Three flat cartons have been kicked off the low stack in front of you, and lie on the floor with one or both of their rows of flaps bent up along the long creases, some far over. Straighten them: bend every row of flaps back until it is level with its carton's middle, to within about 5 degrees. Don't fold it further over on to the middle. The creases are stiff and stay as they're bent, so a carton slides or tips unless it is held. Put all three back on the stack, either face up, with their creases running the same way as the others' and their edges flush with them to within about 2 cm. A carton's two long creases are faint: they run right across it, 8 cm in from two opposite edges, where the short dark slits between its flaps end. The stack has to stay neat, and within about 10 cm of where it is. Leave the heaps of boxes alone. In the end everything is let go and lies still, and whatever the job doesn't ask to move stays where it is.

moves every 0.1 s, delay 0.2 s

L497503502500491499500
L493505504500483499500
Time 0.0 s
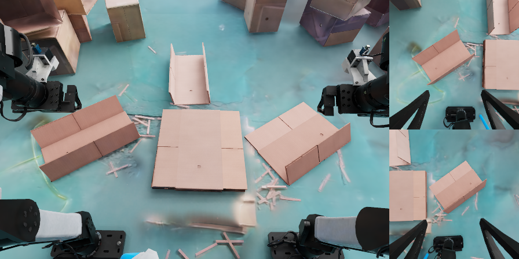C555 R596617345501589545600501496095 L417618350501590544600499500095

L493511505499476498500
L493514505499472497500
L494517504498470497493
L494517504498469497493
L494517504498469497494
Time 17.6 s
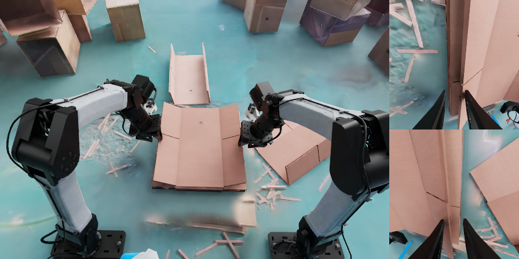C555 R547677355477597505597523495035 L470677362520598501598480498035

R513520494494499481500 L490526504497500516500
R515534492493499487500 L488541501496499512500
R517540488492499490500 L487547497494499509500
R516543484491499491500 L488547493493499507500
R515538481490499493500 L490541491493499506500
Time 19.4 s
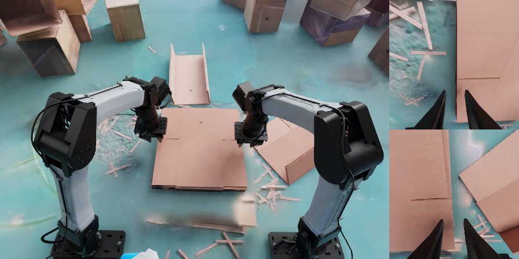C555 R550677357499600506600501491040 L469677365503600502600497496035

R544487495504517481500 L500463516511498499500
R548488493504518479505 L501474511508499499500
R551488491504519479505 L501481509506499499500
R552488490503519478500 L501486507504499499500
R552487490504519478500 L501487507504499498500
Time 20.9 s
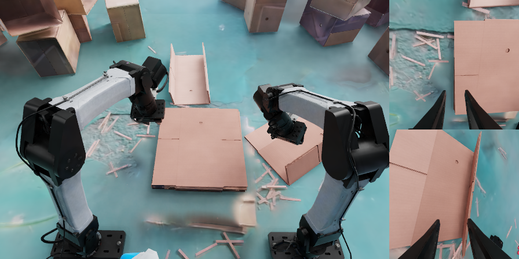C555 R592672356560580503561456434050 L469664370504599516600496497035

R522494490496506489500
R520494490496505490500
R517494491496504492500
R516496491495504493500
R516498491494504494500
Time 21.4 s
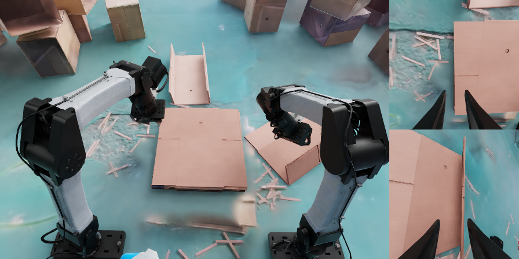C555 R597671356567575500552453428050 L469663370504599517600496497035

R515498492493503494500 L500502499
R512496493494502495500
R509493494495501495500 L500502499
R508492494496500495500 L500502499
R508492494496500495500
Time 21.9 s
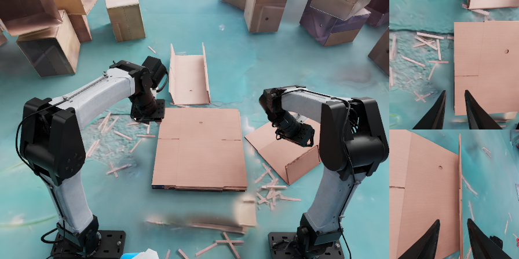C555 R599673355568573496549451428050 L469663371504598517600496497035

R508493494495500496500
R506494494496500497500
R505496496497500498500
R502498497
R501499498
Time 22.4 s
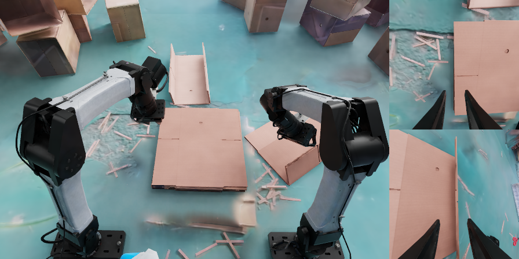C555 R601671354570571494547448429050 L469664370504599516600496497035

hold
hold
hold
R506508506502499500500
R512515511504497501500
R520524509504498501500
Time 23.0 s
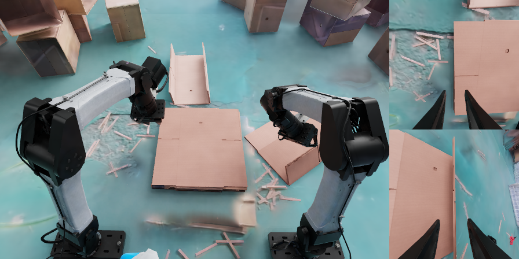C555 R601671353571571493547447429050 L469664370504599516600496497035

R525530504503498500500
R522526501502498500492
R517522500501499500492
R510515500500499500487
R506512498500499500491
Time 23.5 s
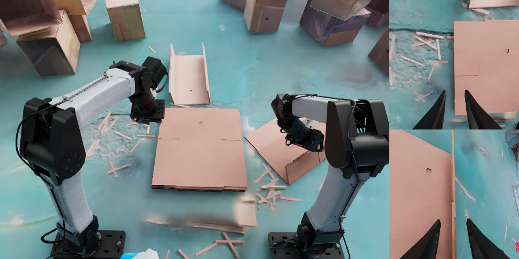C555 R611679352570571493546447428044 L469664370504599516600496497035

R503508497500499500461
R501506498500499500465
R500504500501499500486
R500504500
R500504500
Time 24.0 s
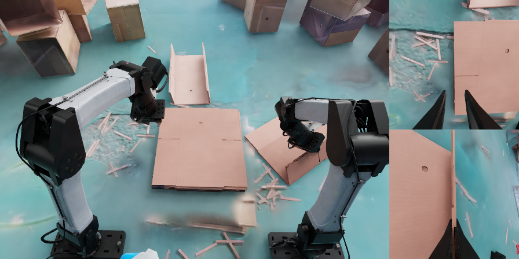C555 R612681352570571492546446429005 L469664370504599516600496497035

R500504500
R503491496497499500496
R506479491493498500496
R510459491494498500496
R513439493497499501496
R495443497502496501496
R475455501505492500496
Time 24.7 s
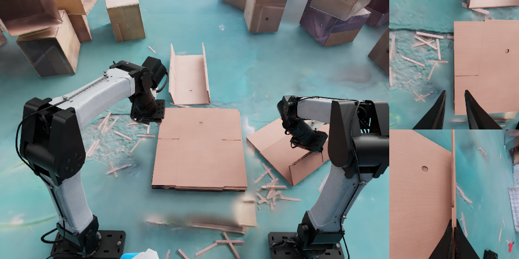C555 R615675350570570489547442433005 L469664370504599516600496497035

R462473500503490500496
R456485501502489500496
R457488501504490501496
R456489501505490501496
R468490500505494502496
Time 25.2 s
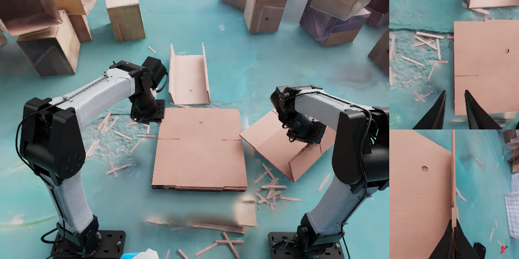C555 R603666351571570500556444439005 L469664370504599516600496497035

R468491499504493502496
R465491499504492502496
R456491500503489502496
R465492500503492502496
R467492501503493503496
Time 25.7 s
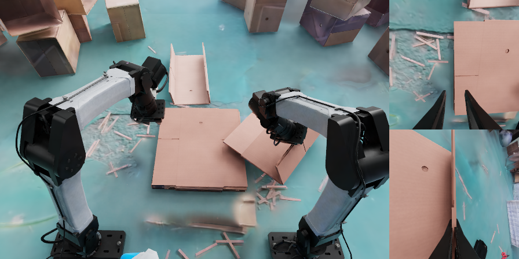C555 R588665352571570512564444448005 L469664370504599516600496497035

R464494503502492503496
R455496503502490502496
R463498502501492502496
R464500501500492502496
R464499501500492502496
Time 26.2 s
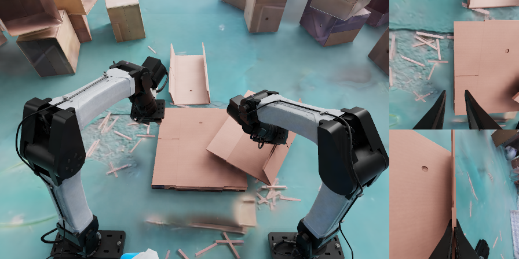C555 R573664354568569525572445457005 L469664370504599516600496497035

R455499503500489502496
R463499501500491502496
R464500501500491502496
R463499501499491502496
R454500503499488502496
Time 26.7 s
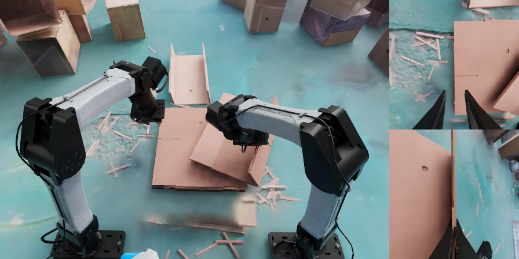C555 R561665355564569533577445467005 L469664370504599516600496497035

R463499501499490501496
R464500500498490501496
R462499502498489501496
R453499503499487501496
R463499501499489501496
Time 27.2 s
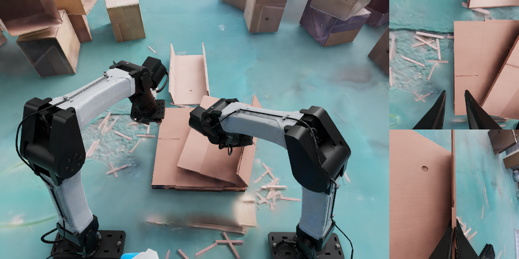C555 R547666357559570541581445477005 L469664370504599516600496497035

R466499500499490501496
R469498502499491501496
R467498503500491501496
R468499501500491501496
R473499500500492501496
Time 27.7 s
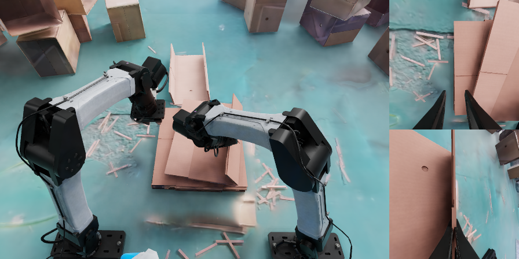C555 R533667358552570549583445490005 L469664370504599516600496497035

R480497502500495501496
R482497502501496502496
R483497502501497502496
R483497500501496502496
R482497500501496502496
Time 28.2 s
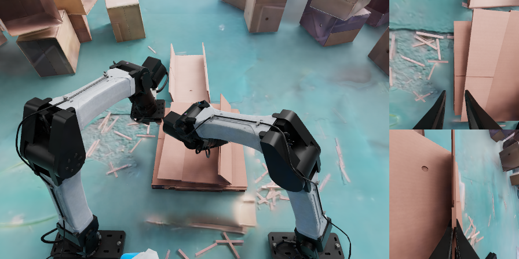C555 R527667358550570551583445495005 L469664370504599516600496497035

R483497500501497502496
R482497501501497502496
R485497500501498502496
R489497499
R492497498
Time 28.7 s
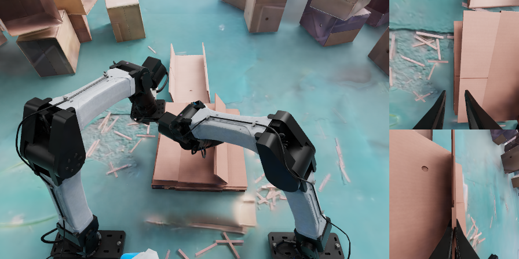C555 R524667359548570553584446496005 L469664370504599516600496497035

R493497498
R493497498
R494497499
R497499499
hold
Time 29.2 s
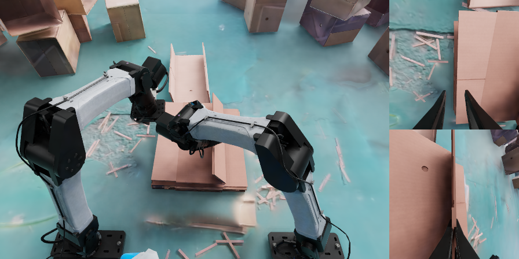C555 R522666359546571554585447497005 L469664370504599516600496497035

hold
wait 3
R498508500500500501496 L504510508503500499500
R496515501501501502496 L507521516506500498500
R497519499500501501496 L507534516505500498500
R500521498499500500496 L506540514504500499500
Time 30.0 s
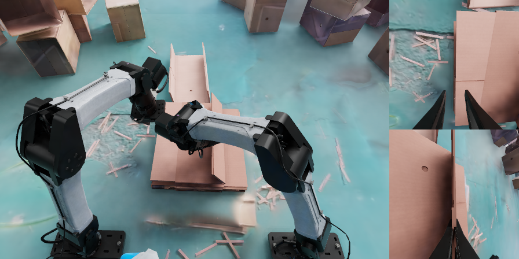C555 R521667359546571554585447497005 L469666371505598517600496497035

R501517497 L505532512504500499500
R500511498 L500528505501500500500
R499507499 L497526498499501502500
R499505499 L493528492496500503500
R500505498 L491530487494500504500
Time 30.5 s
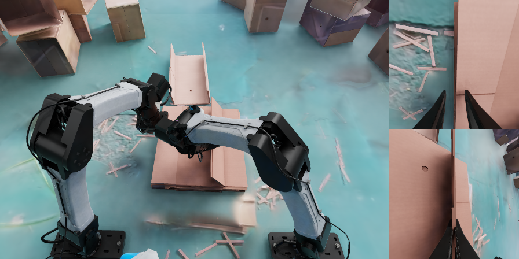C555 R521671359547570553584446497005 L469682371504599515600497497035

R494505502500499509496 L492524488494500504500
R488507505501499517496 L492523489494500504500
R491505504500498525496 L492522489494500504500
R493502503500498532496 L492522489494500504500
R495499503499498536496 L492523489494500504500
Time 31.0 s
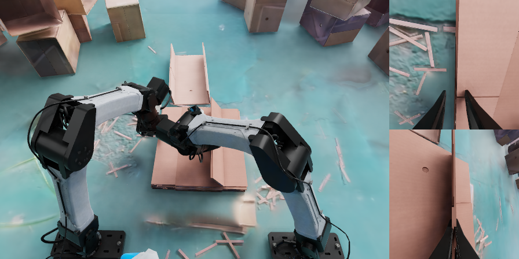C555 R522672358543572555587450498005 L469683371504599515600496497035

R494499503499497537496 L492523489494500504500
R493500503498497537496 L492523489494500505500
R494499502498496537496 L492522489494501505500
R494499502498495537496 L492522489494501505500
R494498502499495537496 L492522489494501505500
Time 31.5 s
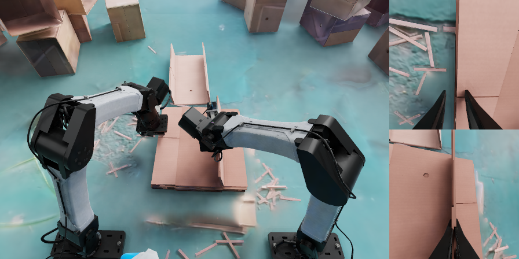C555 R526670358514581557599485497005 L469683371504599515600496497035

R494498502499495537496 L492522489494500505500
R494497501500494537496 L492522489494500505500
R493497501500494537496 L492522489494501505500
R493496501500493537496 L492522489494501505500
R493495501501493537496 L492523489494500505500
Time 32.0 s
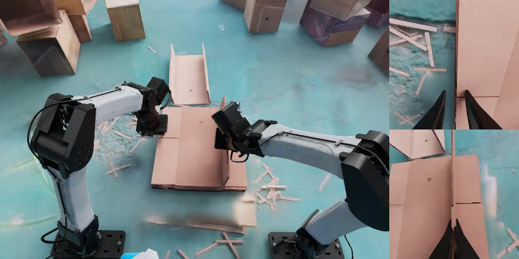C555 R531671358484580558597522497005 L469683371504599515600496497035

R493493501502492537496 L492523489494500505500
R492492502503492537496 L492522489494501505500
R492490502504492537496 L492522489494500505500
R493488503506492537496 L492523489494500505500
R493486503507492537496 L492523489494501505500
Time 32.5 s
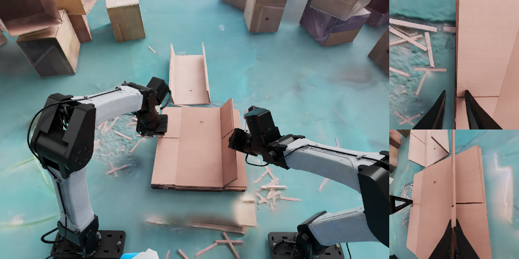C555 R536673358453567558581559497005 L469683371505599515600496497035

R493484504509492536496 L492523489494500505500
R494482504510492535496 L492523489494500505500
R496487503508494532496 L492522489494501505500
R500493502507495529496 L492523489494501505500
R500503497501496518518 L492523488494501505500
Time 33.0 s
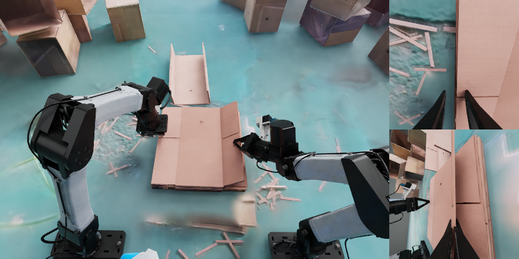C555 R540676358432544559554584498005 L469683371505599515600496497035

R501514492496497508518 L492523488494501505500
R502518489493498501514 L492522489494501505500
R506518484491495493507 L492521489494501505500
R509522478488492486506 L492521489494501505500
R512518478486489479505 L492521488493501505500
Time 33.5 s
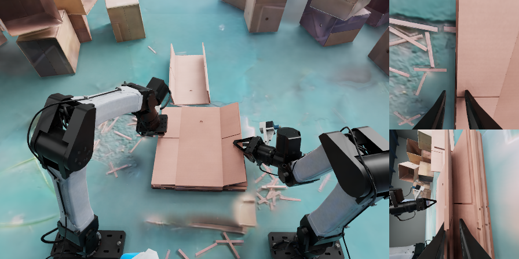C555 R540679358428539557546589497025 L469683371504599515600496497035

R515515476485487475500 L492521488493501505500
R517513476483487473505 L492521489494501505500
R519512475482488472500 L493521489494501505500
R520510478483489472500 L493521489494501505500
R520508480484490471500 L493521489494501505500
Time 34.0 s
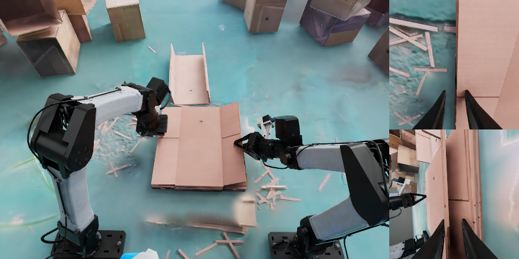C555 R542678357434562542566575494033 L469684371504599515600496497035

R520506482485491471500 L493521489494501505500
R520506484485491471500 L493521488494501505500
R518506485485492471505 L493521489494501505500
R517505486485493471505 L492521489494501505500
R517503487485494472500 L493521489494501505500
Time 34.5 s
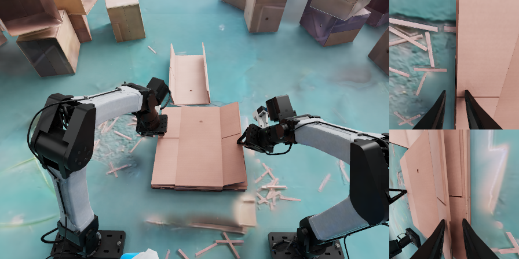C555 R546676356456587524588547492036 L469684371504599515600496497035

R517502487484494472500 L493521489494501505500
R516501489485494473500 L493521489494501505500
R516499491486494473500 L493521489494501505500
R514504496488495476500 L491524486493501505500
R513510501490495478500 L490526484491501506500
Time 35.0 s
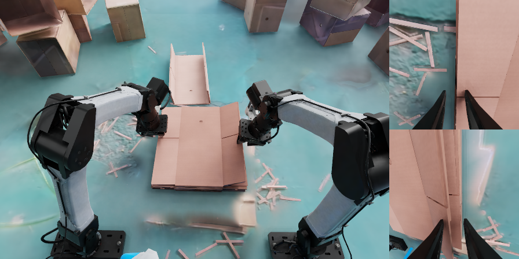C555 R546675356483598507598518493037 L469684371504599515600496497035

R515525500492497484500 L489529482491501506500
R518538499494498488500 L488532480489501507500
R518543495495498491500 L487534479489501508500
R516543492494498493500 L486536478488501508500
R513538490494498495500 L486537477488501508500
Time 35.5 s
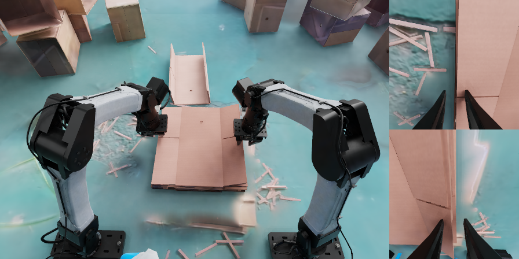C555 R548680356497600499600503495037 L469683371505599515600495497035

R514534486492499495500 L486538477488501508500
R514531485492499495500 L486538477488501508500
R514531485492499495500 L485538476487501508500
R514531485492499495500 L485538476487501508500
R514530485492499495500 L485538476488501508500
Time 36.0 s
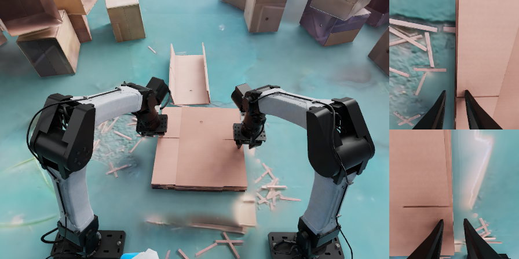C555 R549683356498600499600502496037 L469683371505599515600495497035

R511515487493499497500 L489525482490501507500
R507500489495499499500 L492512487493501505500
R504480499501501499500 L498493499499500502500
R500460508507502499500 L503475511505500499500
R497453508512502496506 L506469524510500498500
R492450509516502495506 L509464537515499496500
R490454503516501493500 L510463546518498495500
R493466501512502494500 L508471539516498496500
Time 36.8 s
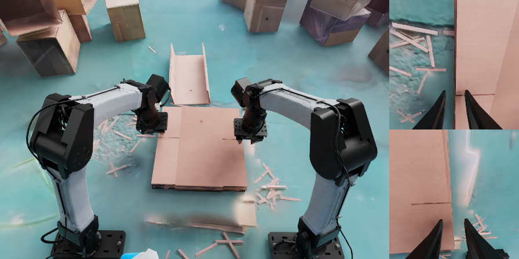C555 R547673359503600508600497494042 L471678376507598521600493497035

R494470500512502493505 L507478543516498497507
R493468498514502491505 L506485547516497497507
R489463498516500490500 L506486555517497497500
R492467500514501494500 L505486544514497497500
R492467501515501494506 L506484545515497497500
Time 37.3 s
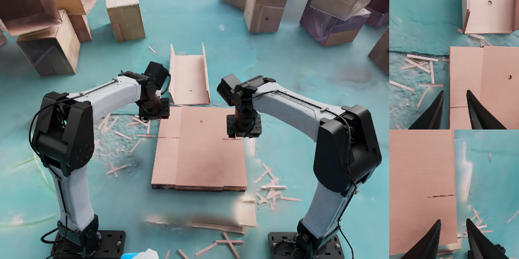C555 R543665357514597519599486495047 L473674388510594534599490499042

R491467499515500493506 L507483548516497497500
R487465498516498492500 L507483553517497497500
R483468498514497495500 L506484557518496497507
R486474499511497498500 L505483557519496496507
R488479500508498500500 L506481555518496496500
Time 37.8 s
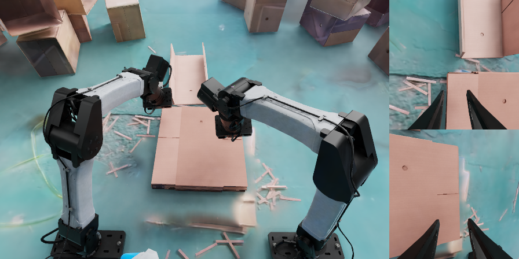C555 R535657355523591535597477497052 L474673405511588547599487501047

R493484501505499501500 L506481550517496497500
R497487502504500502500 L505481545516496497500
R500491502503500501500 L505482538514497497500
R501492502 L504483533512497498500
R501492502 L503483530511497498500
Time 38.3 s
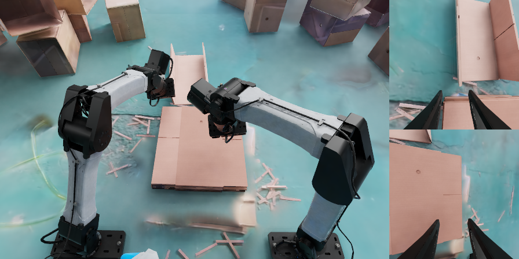C555 R532654355522589539597477497052 L476673417512581557599484502048

R500492502 L503483527510497498500
R500493501 L502485523509498498505
R500493501 L502486522508498498505
R500494501 L502488521508498498500
R499494501 L502488522508498498500
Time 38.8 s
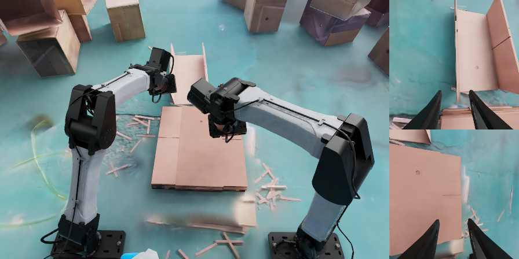C555 R533653355523589540597476497052 L476673423512579561599483503053

R499496501 L502487519507498498500
L502486516507498498500
L502485514507498499500
L502484512507499499500
L502485512506499499500
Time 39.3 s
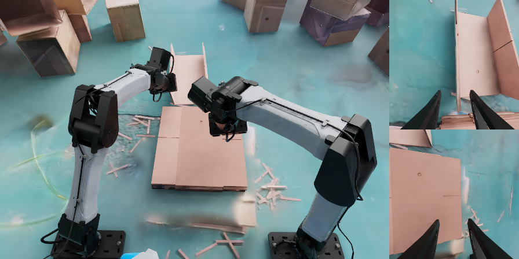C555 R533652356522589541597477497052 L476674425512578562598483503053

L502485512506499498500
L502487511506499499500
L501492507504499499500
L500496503
hold
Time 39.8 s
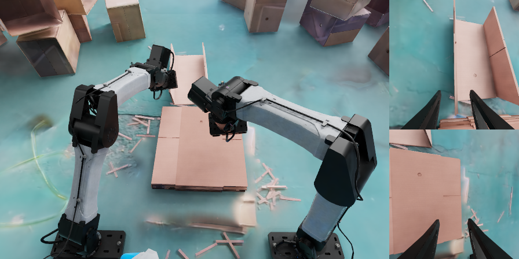C555 R533652356522589541597477497052 L477670428512574566598481503053

hold
hold
L501506505
L501514511
L502524518499500501493
L501533520498499501493
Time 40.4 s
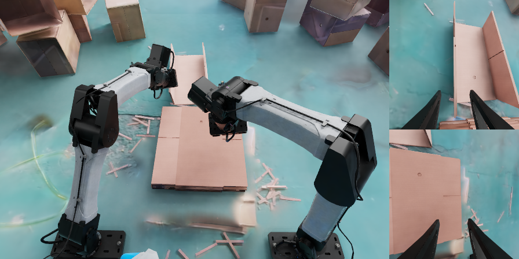C555 R533652356522589541597477497052 L477670430512573567598481503053

L500530517498500501491
L500525512498500501495
L500514507499500501489
L500508505499500501492
L500506501499501501462
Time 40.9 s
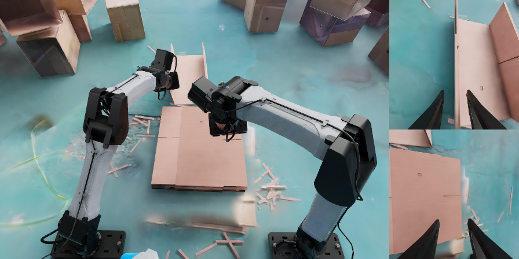C555 R533652356522589541597477497052 L478680438511573567598481504038

L499508498498501501466
L498509496497501501487
L500509496497501501495
L500509496497501501495
L500509496497501501495
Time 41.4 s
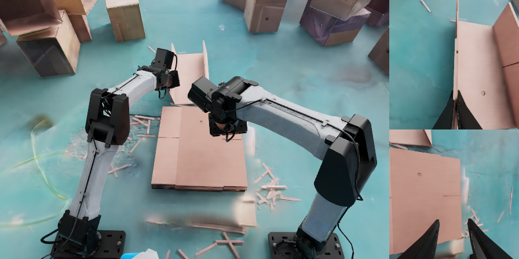C555 R533652356522589541597477497052 L478680439511572568598481505006

L498500492496501502495
L496491489495501503495
L497476490497501502495
L499461493501500501495
L500447494504500500495
L500445496505499500495
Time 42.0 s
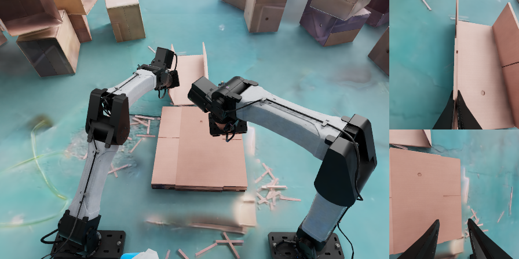C555 R533652356522589541597477497052 L478679438510575565598482505005

L503439485508499498495
L507436476512499497495
L508436471514499496495
L514441471514499495495
L515451470513499494495
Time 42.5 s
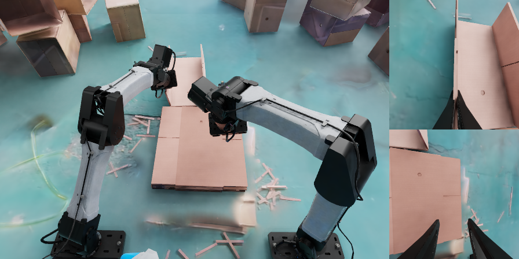C555 R533652356522589541597477497052 L476673429507576564599485506005

L512464464510499495495
L508469473509499496495
L507469475509498496495
L506467473509498496495
L506468464508498496495
